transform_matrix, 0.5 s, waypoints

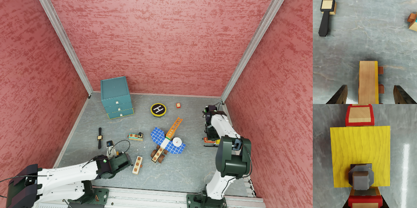R 336 -383 88, 0 -33 -94, -100 -1 0, 31. L 187 201 71, 61 20 -77, 31 -95 0, 61. Camera -78 -48 896, 63 3 -77, 6 -100 1
right matrix: 0.007 -1.000 0.004 0.336 -0.943 -0.008 -0.334 -0.383 0.334 -0.001 -0.943 0.088; gripper: 0.031
left matrix: 0.735 0.306 0.605 0.187 0.235 -0.952 0.195 0.201 0.636 -0.001 -0.772 0.071; gripper: 0.061

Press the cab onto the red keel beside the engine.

right matrix: 0.025 -1.000 0.017 0.339 -0.944 -0.029 -0.329 -0.381 0.329 -0.008 -0.944 0.087; gripper: 0.000
left matrix: 0.734 0.306 0.607 0.187 0.235 -0.952 0.195 0.201 0.637 -0.001 -0.771 0.071
